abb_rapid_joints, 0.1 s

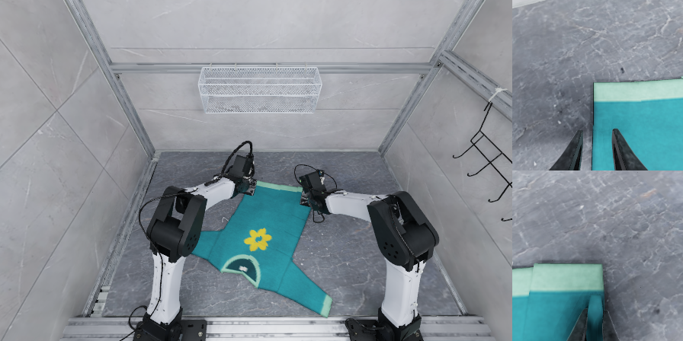R joints 24 118 69 -10 24 33, 458 -174 21, 60 -17 -78, -27 -96 0, 11. L joints -25 124 86 -15 -4 -5, 503 97 47, 57 -18 -80, -30 -95 0, 30. Camera -47 64 799, 64 0 -77, 0 -100 0
T_ROB_R: MoveAbsJ [24.3,117.8,69.5,-9.5,23.6,32.5], vmax, fine, tool0;
T_ROB_R: g_MoveTo 11.5;
T_ROB_L: MoveAbsJ [-24.8,124.1,86.2,-15.1,-3.9,-4.7], vmax, fine, tool0;
T_ROB_L: g_MoveTo 30.1;

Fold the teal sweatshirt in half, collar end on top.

T_ROB_R: g_MoveTo 0.0;
T_ROB_L: MoveAbsJ [-24.8,124.1,86.6,-14.1,-4.7,-4.9], vmax, fine, tool0;
T_ROB_L: g_MoveTo 30.3;
